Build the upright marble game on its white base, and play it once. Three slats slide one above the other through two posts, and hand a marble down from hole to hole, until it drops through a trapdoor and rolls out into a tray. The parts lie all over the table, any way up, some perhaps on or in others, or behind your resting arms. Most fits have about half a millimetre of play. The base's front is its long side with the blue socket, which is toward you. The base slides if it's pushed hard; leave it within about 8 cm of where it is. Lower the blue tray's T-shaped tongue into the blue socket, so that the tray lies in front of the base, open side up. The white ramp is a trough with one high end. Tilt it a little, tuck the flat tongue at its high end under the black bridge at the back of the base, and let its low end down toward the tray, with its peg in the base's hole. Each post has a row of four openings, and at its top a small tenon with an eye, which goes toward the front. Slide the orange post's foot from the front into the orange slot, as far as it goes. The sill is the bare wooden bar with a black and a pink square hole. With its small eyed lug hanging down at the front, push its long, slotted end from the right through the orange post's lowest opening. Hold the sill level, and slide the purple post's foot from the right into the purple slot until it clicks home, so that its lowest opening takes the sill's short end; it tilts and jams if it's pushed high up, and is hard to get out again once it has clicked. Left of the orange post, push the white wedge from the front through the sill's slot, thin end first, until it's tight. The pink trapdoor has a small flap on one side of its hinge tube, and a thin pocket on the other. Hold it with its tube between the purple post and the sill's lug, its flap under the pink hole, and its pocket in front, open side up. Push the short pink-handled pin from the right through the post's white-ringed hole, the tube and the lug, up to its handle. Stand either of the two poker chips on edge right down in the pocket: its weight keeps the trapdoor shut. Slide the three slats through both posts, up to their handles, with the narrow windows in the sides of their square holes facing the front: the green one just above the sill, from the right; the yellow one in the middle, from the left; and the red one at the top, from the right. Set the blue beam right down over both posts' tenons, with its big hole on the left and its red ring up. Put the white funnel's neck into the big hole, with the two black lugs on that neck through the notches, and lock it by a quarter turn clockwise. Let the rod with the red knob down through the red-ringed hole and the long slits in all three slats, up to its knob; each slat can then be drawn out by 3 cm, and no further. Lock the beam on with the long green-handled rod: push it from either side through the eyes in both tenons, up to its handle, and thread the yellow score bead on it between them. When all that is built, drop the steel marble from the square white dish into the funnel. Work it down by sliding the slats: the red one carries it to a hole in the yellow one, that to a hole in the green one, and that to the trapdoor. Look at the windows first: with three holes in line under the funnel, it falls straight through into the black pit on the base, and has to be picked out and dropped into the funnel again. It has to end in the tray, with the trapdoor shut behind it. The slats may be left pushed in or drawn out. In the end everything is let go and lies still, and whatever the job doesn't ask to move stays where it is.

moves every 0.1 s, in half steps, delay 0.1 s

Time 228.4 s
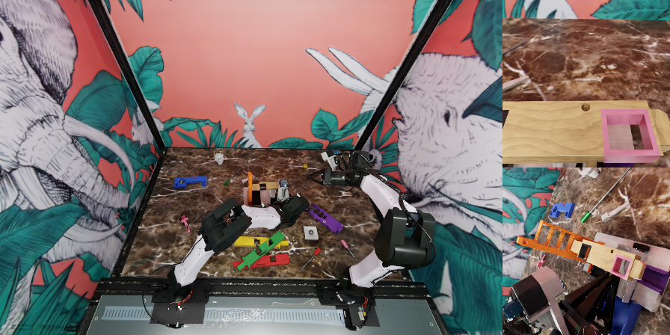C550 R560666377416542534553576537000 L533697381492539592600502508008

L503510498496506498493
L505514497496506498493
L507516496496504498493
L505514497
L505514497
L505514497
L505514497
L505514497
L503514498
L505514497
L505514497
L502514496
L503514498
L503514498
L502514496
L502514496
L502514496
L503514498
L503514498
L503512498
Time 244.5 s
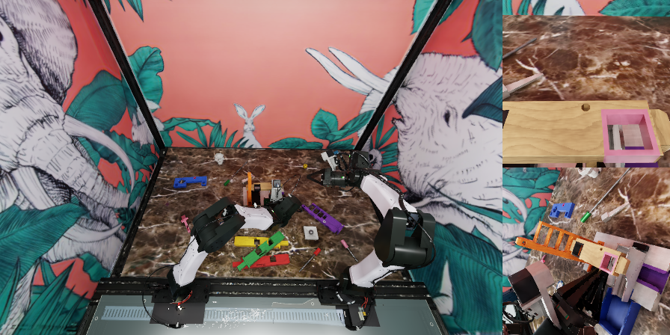C550 R560666377416542534553576537000 L526698381493540591600501507008

L496500498500506496493
L498500497500506496493
L501500497499506494493
L501500497499506494493
L502500499497506495493
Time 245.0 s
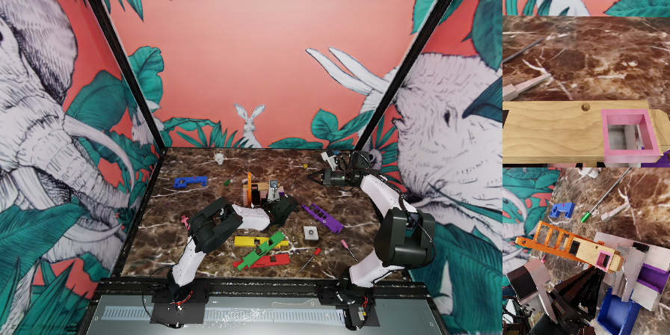C550 R560666377416542534553576537000 L524698380493540591600501507008

hold
hold
hold
L503502501
L503504501
L503504501
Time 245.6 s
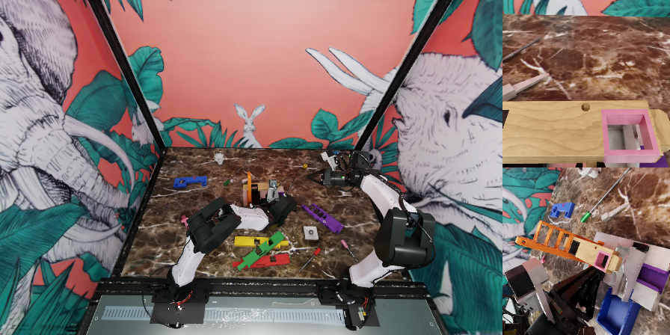C550 R560666377416542534553576537000 L523698380495541591600500506008

L503504501
L503504501
L503504501
L503504501
hold
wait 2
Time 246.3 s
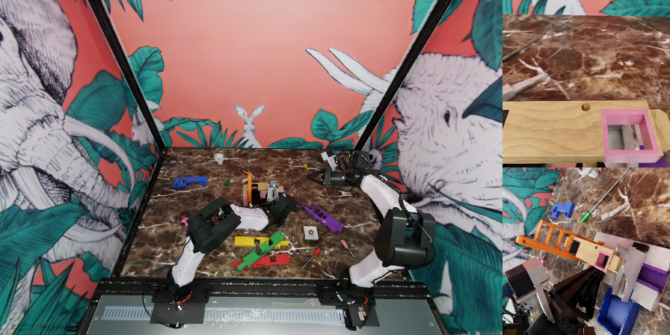C550 R560666377416542534553576537000 L524698380496541591600500505008

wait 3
L500504500500500500508
L501504502
L501504502
L501504502
L501504502
L503504501
L501504502
L501504502
L501504502
L501504502
L501504502
L503504501
L501504502
L501504502
L502504499
L500504500
L502504499
L502504499
L500504500
L503504501
L502504499
L502504499
L502504499
L502504499
L500504500
L500504500
L500504500
R509510492495494487540 L502504499
R519522482491486473540 L502504499
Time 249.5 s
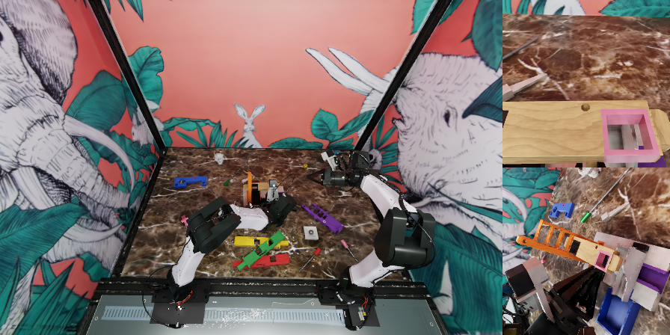C550 R560666377416542534553576537007 L524698380496541591600499505008

R528530477488482460540
R534538466487478454539 L500504500
R536546455483478452531 L500504500
R539548452482476450512 L502504499
R539548452481476448500
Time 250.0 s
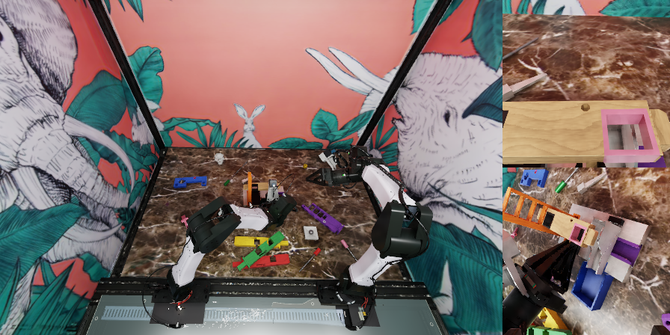C550 R564670375424561523565565540077 L524698380496541591600499505008

R540546453481476448500 L502504499
R540544453481474448500
R540542453481474448500 L500504500
R537542453481474448500
R537540453481474448500 L500504500
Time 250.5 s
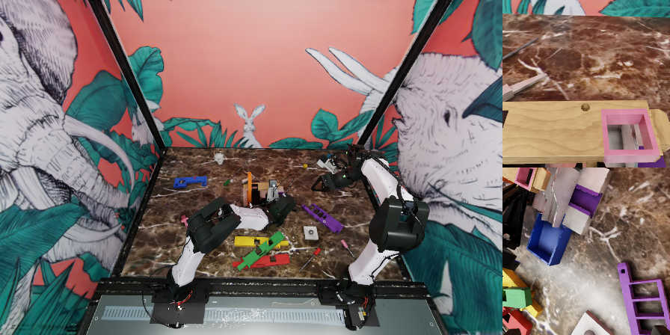C550 R572677369444582510577547544077 L524698380496541591600499505008

R538538454480474449500 L502504499
R540536458481474448500 L500504500
R542536457481474448500
R544534456481474448500
R545534458480474449500
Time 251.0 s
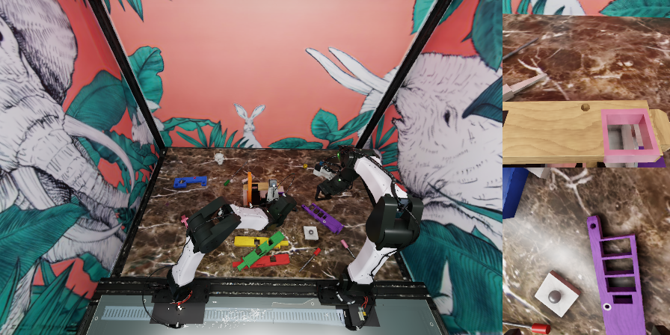C550 R578684364470595497581527552077 L524698380496541591600499505008

R545536455479476448500 L502504499
R545536455478476450500 L502504499
R541532455478478455500
R536528458479482461500
R528520465483486471500
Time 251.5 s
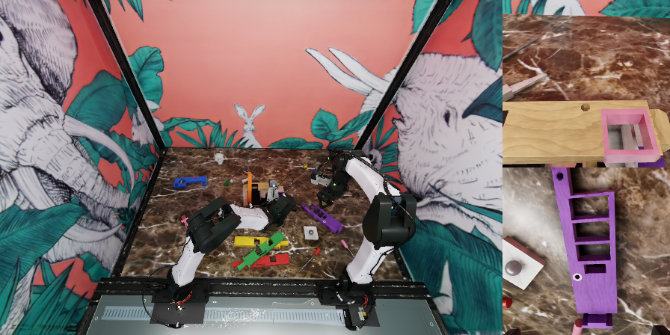C550 R584689360498599488579509561077 L524698381496541591600499505008

R525516467483488475500
R522514471484490477500
R520516467484488477500
R519518466481488476500
R520516467483488475500
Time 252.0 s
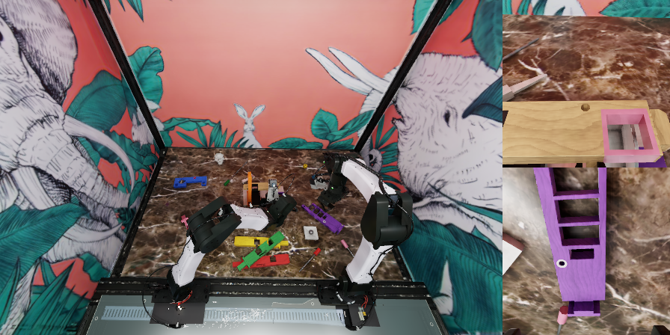C550 R588692357511598485576501565077 L524698381496540591600499505008

R519512473486492480500
R515508475486494485500
R510504478489496490500
R507504480489496493500
R507504480489496493500
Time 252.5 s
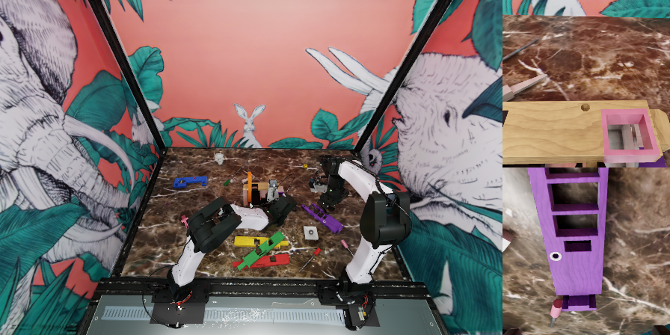C550 R589693356518597483574498567077 L524698381496540591600499505008

R507504480489496493500
R505502481490496494500
R504504479490498494500
R504504479490498494500
R504504479490498494500
R504502479490496494500
R505502481490496494500
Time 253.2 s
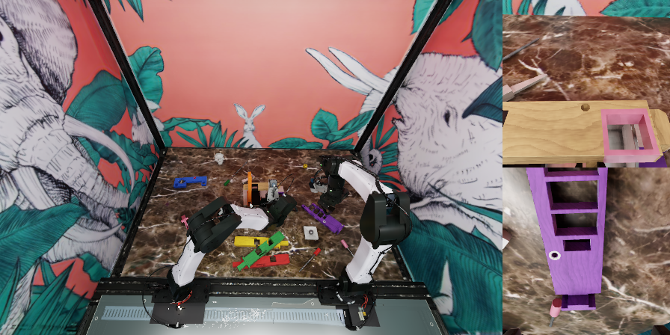C550 R590693356519597483574498568077 L524698381495540591600500505008

R503502482490498494500
R503502482491498496500
R503502482491498496500
R503500482491498496500
R503500482491498496500
R503500482491498496500
R503500482491498496500
R503500482491498496500
R503500485491498496500
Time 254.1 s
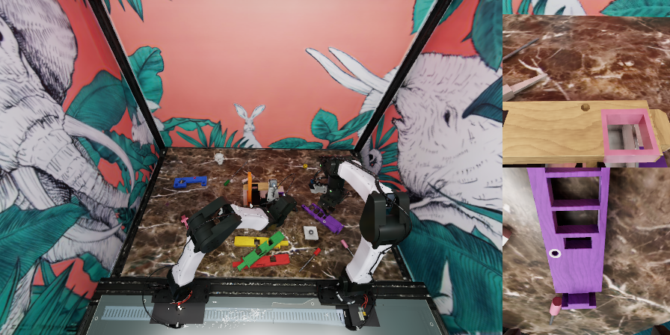C550 R590693355519596482573498568077 L524698381495540591600500505008

R503502489494498497500
R501502495
hold
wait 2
R507528491
R511558484
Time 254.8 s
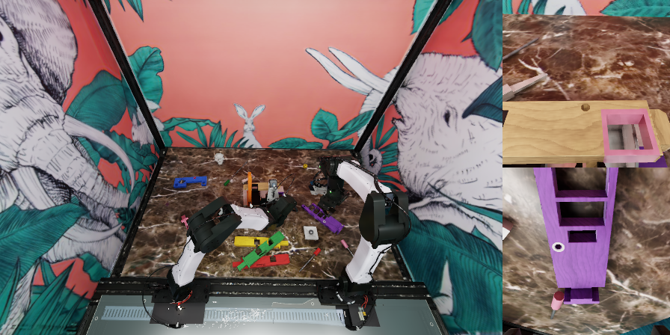C550 R590694353521596479573499569077 L524698381495540591600499505008

R510554489
R512550505507500500500
R511544519513500502500
R513550511510500501500
R512540512510500501500
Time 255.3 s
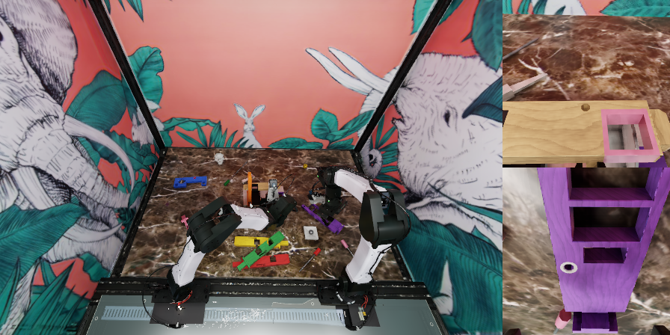C550 R591704348522594475572502569077 L524698381495541591600499505008

R514534515510500501500
R512530516510500501500
R513528513507500500500
R510520513507500500500
R510516513507500500500
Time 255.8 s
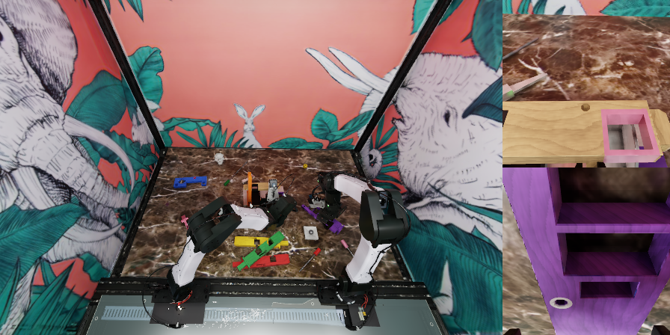C550 R592711347522595476572501569077 L524698381495541591600499505008

R510516513507500500500
R511518510
R511520510
R511518510
R511514510
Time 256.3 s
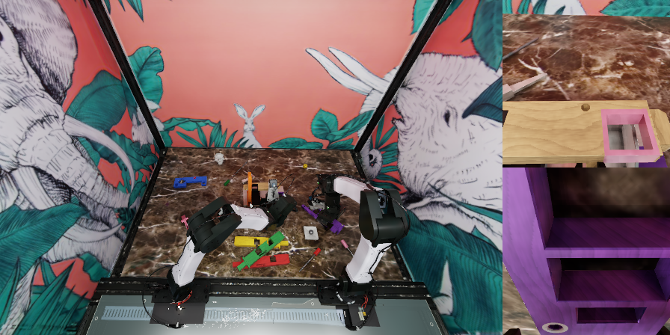C550 R593714347522595477572500569077 L524698381495541591600499505008

R509508511
R506504510
R506502510
R508502509
R508502509
R508502509
R507502508
R507502508
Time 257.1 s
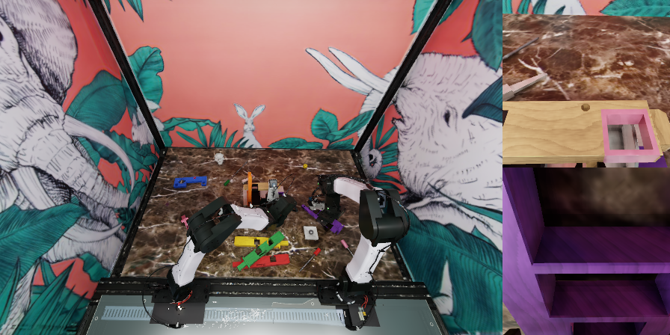C550 R593715347522595478572499569077 L524698381496541591600499505008

R504502507
R504502507
R504500507
R503500505
R503500505
R503500505
R503500505
R503500505
R503500505
R503500505
hold
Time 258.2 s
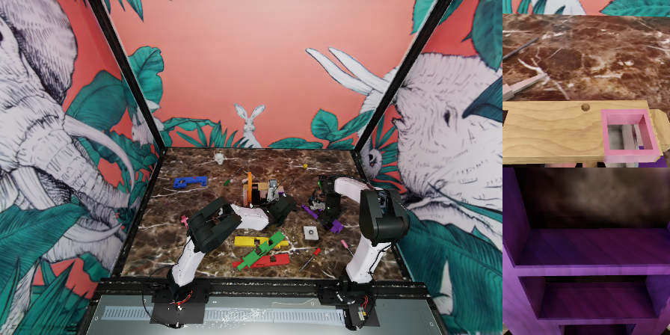C550 R594715348522595479572499569077 L524698381496541591600499505008

hold
hold
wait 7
R499500503500500500463
R499500503500500500463
R499500503500500500480
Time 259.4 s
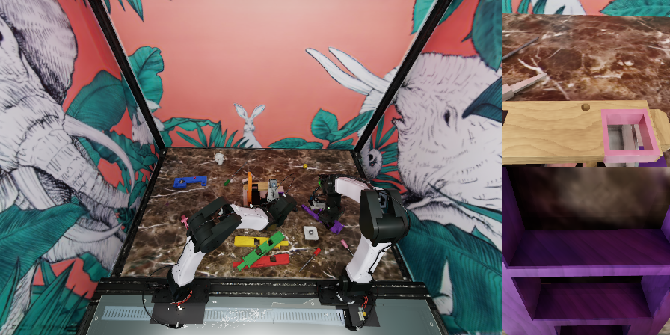C550 R594715348522595479572498569057 L524698381496541591600499505008

R498500501500500500487
R498500501498500501487
R498500501500500500487
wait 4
R498450501
R498402501
R487402513506494515490
R472420516513488530490
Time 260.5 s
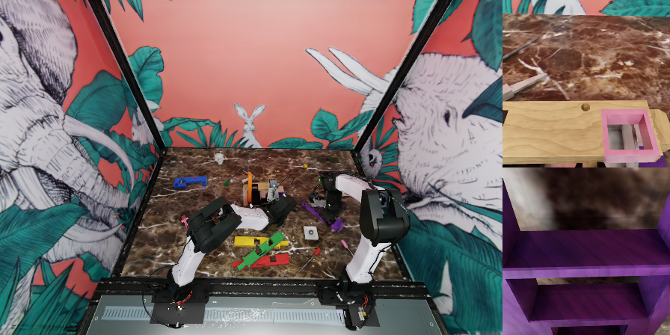C550 R594709351522595480572498570054 L524698381496541591600499505008

R461452513513482541490
R455468517511480547490
R450470529516478551490
R445466541522476554490
R442464548526476557490
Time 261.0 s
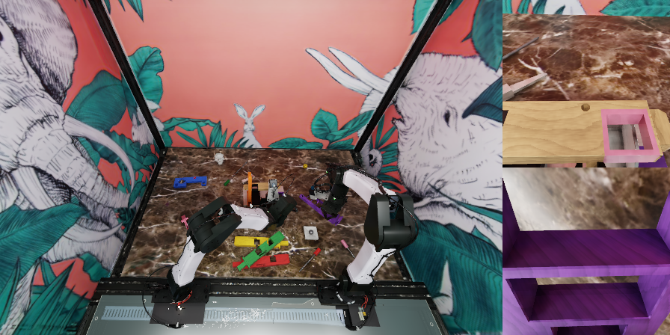C550 R589703354502599486565509576054 L524698381496541591600499505008

R442462551529476557490
R440462552531476556490
R438464553531476556490
R438468553530476559490
R436470554530476559490
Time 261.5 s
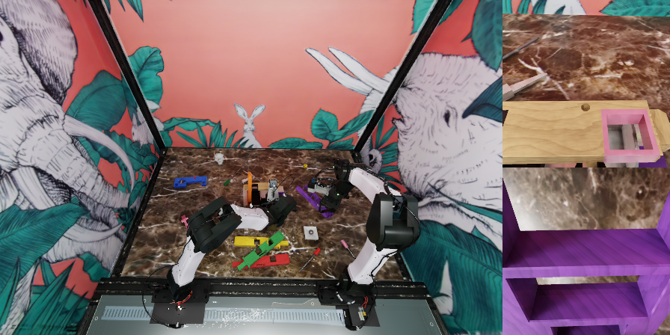C550 R581700361474596496551517584054 L524698381496541591600500505008

R438476553528476560490
R437476551528474560490
R436476554528476560490
R438474553531476561490
R438474553531476561490
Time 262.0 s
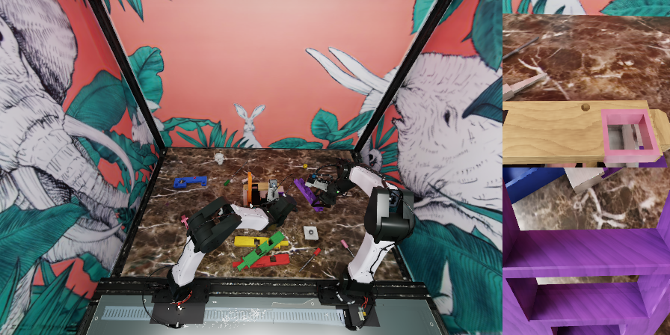C550 R572700369446584501533521592054 L524698381496541591600500505008

R440472552531478561490
R448472547528482555490
R455470538526484548490
R463468531523488542490
R466468529522488541490
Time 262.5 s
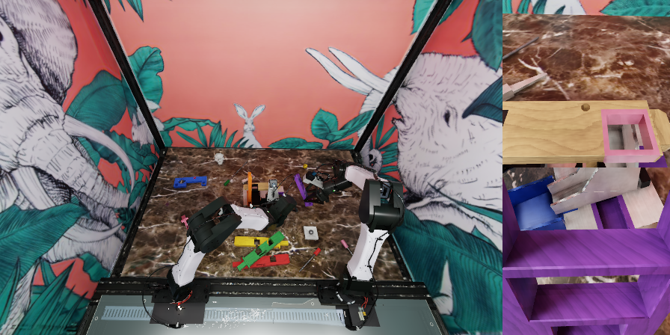C550 R564701376425566501517517597054 L524698381496541591600500505008

R468472528519490540490
R467474526518490538490
R468476524516490539490
R467472522516490539490
R470472520512490537490
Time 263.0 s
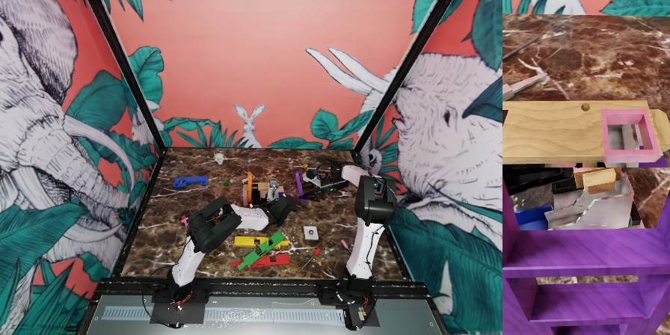C550 R560702381415553501508511599054 L524698381496541591600500505008

R471472514510492533490
R475474512509494532490
R473474509507494531490
R471476510507494531490
R471476510507492531490
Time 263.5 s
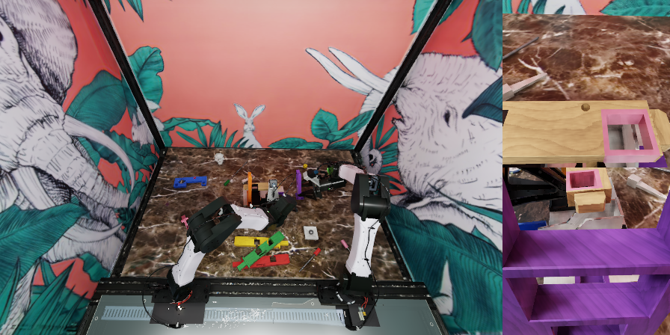C550 R558702384409542500502505600054 L524698381496541591600500505008

R468482505505494527490
R469488502504496526490
R473486497500498521490
R477488500499498519490
R478492502501498518490
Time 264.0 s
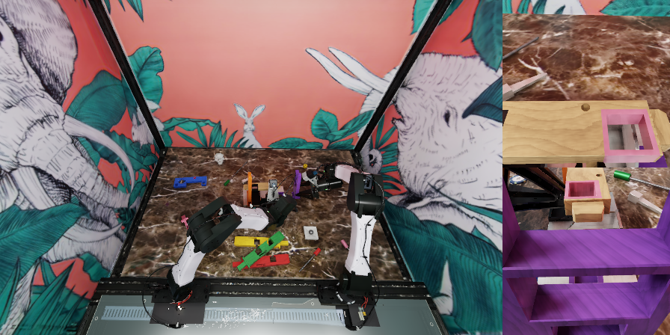C550 R555703386406535498498502600054 L524698381496541591600500505008

R479494503501498518490
R479494503501500518490
R477492504501500518490
R478492506501500518490
R479490503500500516490
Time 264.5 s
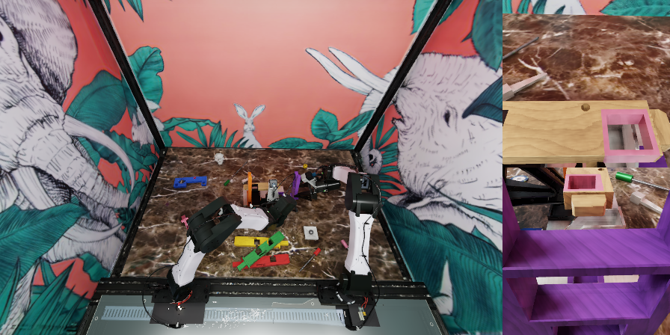C550 R554706386405532497497501600054 L524698381496541591600500505008

R481486504501500513490
R486484504500500512490
R485484502500500512490
R488484503500500512490
R487484501499500510490
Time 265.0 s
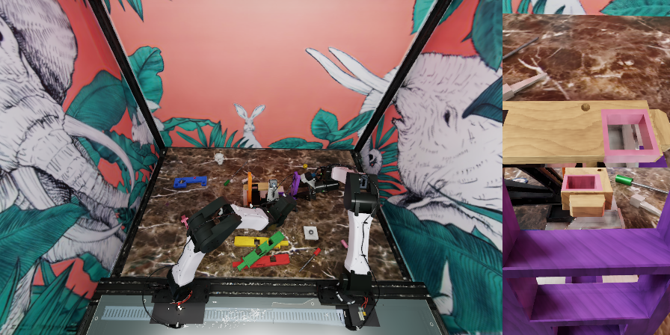C550 R553707386405531497496500600054 L524698381496541591600500505008

R487484501499500510490
R487484501497500511490
R487484501497500511490
R486484499497500511490
R487484498497502511490
R487484498497502511490
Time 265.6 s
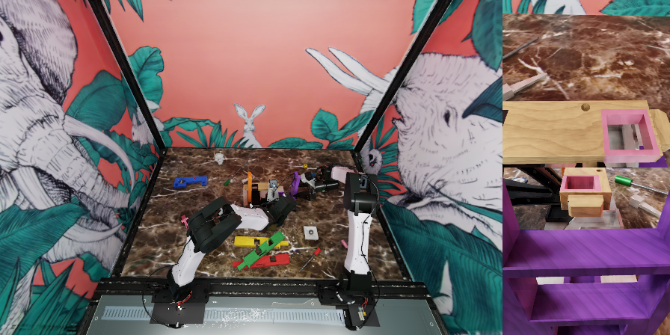C550 R553707387405530497496499600054 L524698381496541591600500505008

R487484498497500511490
R486484496497500511490
R486484496497500511490
R487484498496502509490
R487484498496502509490
R486484496497502511490
R486484496497500511490
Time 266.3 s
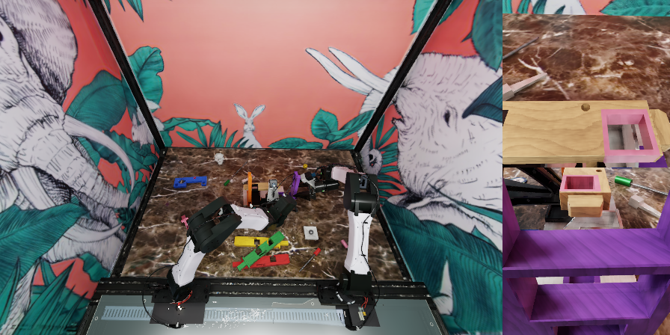C550 R553707387405530497496499600054 L524698381496541591600500505008

R486484496497500511490
R486484496496500509490
R486484496496500509490
R486484496496500509490
R486484496496500509490
R486484496496500509490
R486484496496500509490
R489484497496502509490
R495486499496502509490
R497490499497502506490
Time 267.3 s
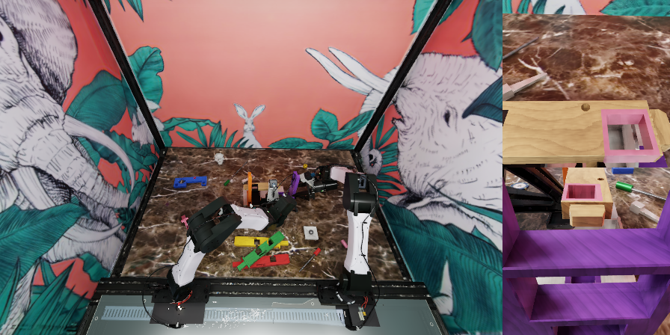C550 R551706386404528496496499600054 L524698381496541591600500505008

R499494498
R500496500
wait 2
R495498499498500501490
R489500497500498500490
R489500497
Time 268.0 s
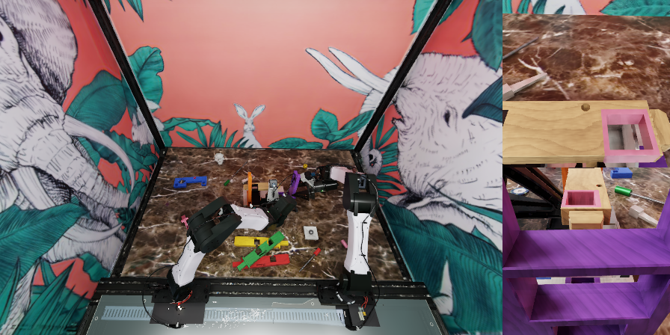C550 R551705386404527496496500600054 L524698381496541591600500505008

R485500497501496502490
R486502499503496501490
R488502500
R494502501
R498500504
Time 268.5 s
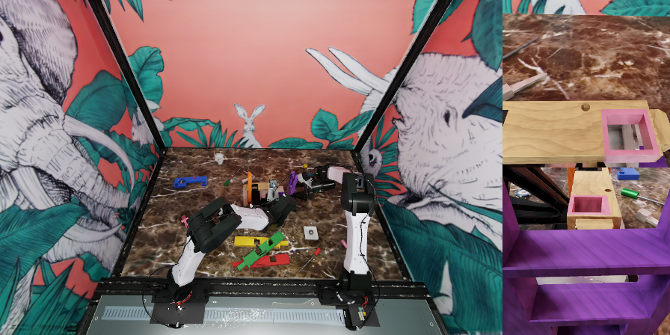C550 R548705385404527494493500600054 L524698381496541591600500505008

R500500504
R500500504
R500500504
R500500504
R500500504
R500500504
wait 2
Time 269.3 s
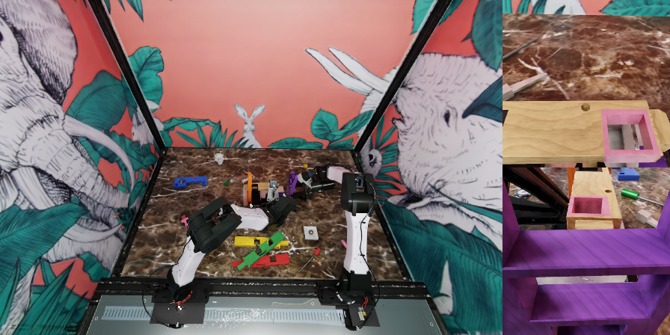C550 R548705386404527494493499600054 L524698381496541591600500505008

hold
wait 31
R500500500497504499490
R501500502494508501490
R500500500496508500490
R500494500
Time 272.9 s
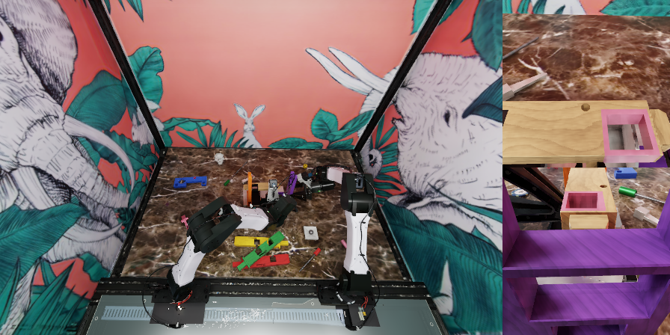C550 R548706386403526495495501600054 L524698381496541591600500505008

R501490502
R500490500505500497490
R502490499507500496490
R502490499507500496490
R502490499507500496490
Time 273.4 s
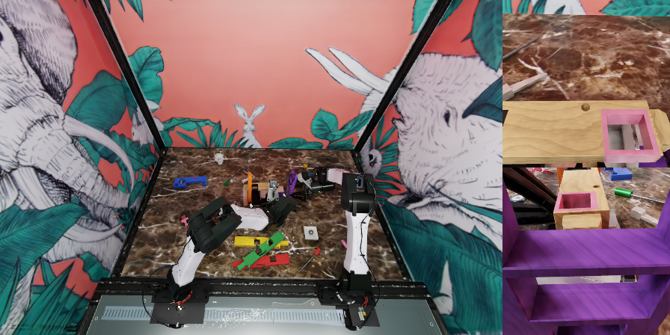C550 R548707386403524496497504600054 L524698381496541591600500505008

R502492499509500495490
R501492497509498495490
R501492497509498495490
R501492497509498495490
R501490497509498495490
R501492497509498495490
R501492497509498495490
R501492497509498495490
R501492497509498495490
R501492497509498495490
R501492497509498495490
R501492497507498496490
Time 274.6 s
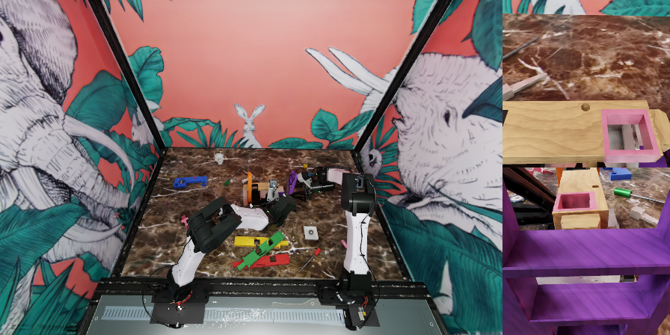C550 R548707386403525497497504600054 L524698381496541591600500505008

R502492499505500497490
R500496500
hold
hold
hold
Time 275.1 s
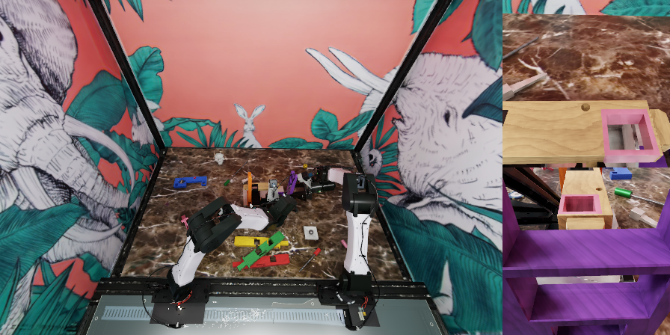C550 R548706386404526497497500600054 L524698381496541591600500505008

hold
hold
R497498499
R496498498500498500490
R495498499
